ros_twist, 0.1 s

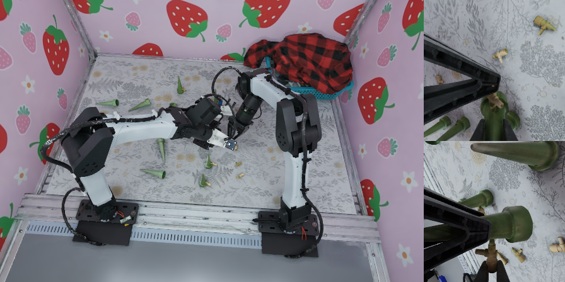R 264 -98 97, -50 40 -77, 63 -44 -64, 7. L 269 -51 98, 31 -47 -83, -79 35 -50, 16. Camera -186 -38 876, 49 1 -87, 6 -100 2

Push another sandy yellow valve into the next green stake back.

right_twist: {linear: {x: 0.000, y: 0.000, z: 0.000}, angular: {x: 0.00, y: 0.00, z: 0.00}}
right_gripper: {position: 0.000}
left_twist: {linear: {x: 0.000, y: 0.000, z: 0.000}, angular: {x: 0.00, y: 0.00, z: 0.00}}
left_gripper: {position: 0.000}
